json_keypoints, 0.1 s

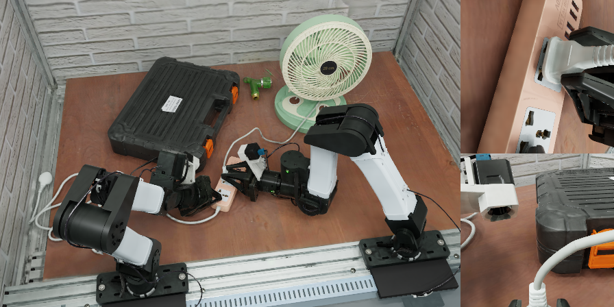R 251 77 58, 46 88 -12, 88 -46 -4, 21. L 192 114 42, 29 -71 -64, -8 -68 73, 0. Camera -449 174 993, 63 -9 -77, -14 -99 0
{"right": {"points": [196.3, -28.4, 72.6, 233.0, 86.9, 59.3, 269.3, 67.9, 57.5]}, "left": {"points": [156.9, 199.7, 118.6, 190.9, 107.2, 49.4, 192.6, 120.8, 34.9]}}

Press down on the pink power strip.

{"right": {"points": [187.2, -42.5, 40.3, 231.7, 67.1, 17.6, 249.4, 57.8, 16.6]}, "left": {"points": [147.1, 206.3, 105.1, 176.0, 119.4, 26.9, 176.0, 134.0, 13.2]}}
